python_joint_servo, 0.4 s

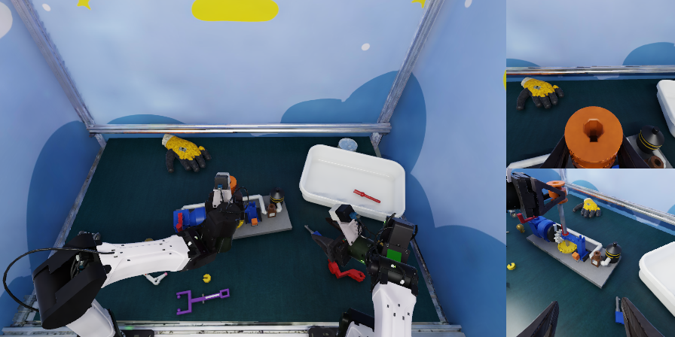R joints -22 43 33 -37 -58 -42, 230 -246 198, 66 65 -38, 70 -71 0, 59. L joints -56 97 55 24 -51 -15, 357 7 209, 98 -6 -17, -6 -100 1, 44. Camera -125 -58 883, 64 -1 -77, -1 -100 0
right.servo_j([-0.386, 0.744, 0.582, -0.648, -1.018, -0.738])
right.gripper.move(0.059)
left.servo_j([-0.981, 1.686, 0.962, 0.426, -0.897, -0.257])
left.gripper.move(0.044)

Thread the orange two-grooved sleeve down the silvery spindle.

right.gripper.move(0.060)
left.servo_j([-0.982, 1.702, 0.923, 0.477, -0.891, -0.254])
left.gripper.move(0.000)
